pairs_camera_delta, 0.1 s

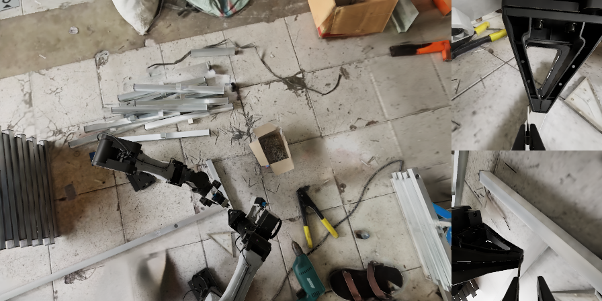R 24 237 1036, -46 -30 83, 59 60 54, 19. L 1 209 1057, 73 61 29, -60 79 -16, 6. Camera 1169, 0 -19 -98

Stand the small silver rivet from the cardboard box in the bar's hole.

R: position x=+2 y=-12 z=-5 rotation rx=+5.7 ry=+4.2 rz=+2.8 grip=+1 | L: rotation rx=+0.0 ry=+0.1 rz=+0.0 grip=-6
